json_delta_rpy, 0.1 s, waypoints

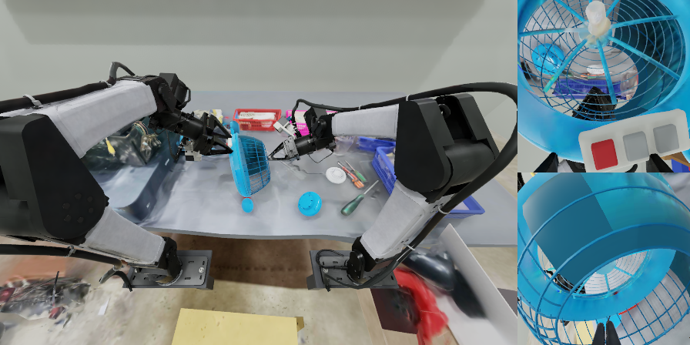R 313 -27 145, -8 91 -41, 53 -31 -79, 0. L 304 107 216, 13 -78 -61, 99 16 0, 60. Camera -76 17 564, 61 -1 -79, 0 -100 1

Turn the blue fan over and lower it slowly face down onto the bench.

{"right": {"position": {"x": -1.4, "y": 20.1, "z": 10.9}, "rotation": {"roll": 0.0, "pitch": 0.1, "yaw": 0.0}}, "left": {"position": {"x": -4.9, "y": 22.5, "z": -10.6}, "rotation": {"roll": 1.4, "pitch": 2.3, "yaw": 0.3}}}
